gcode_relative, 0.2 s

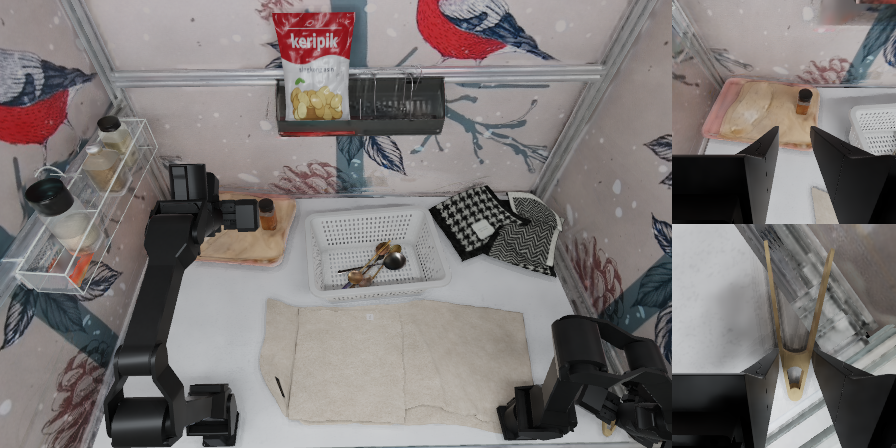R 9 -510 20, 28 -18 -94, -59 -81 -2, 25. L 354 309 293, 77 2 -64, 2 -100 -1, 28. Camera -199 71 899, 65 -1 -76, -2 -100 0

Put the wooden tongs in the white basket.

T1 G91 G1 X0.0 Y0.6 Z0.4 A-0.4 B0.0 C-0.1 S0.0
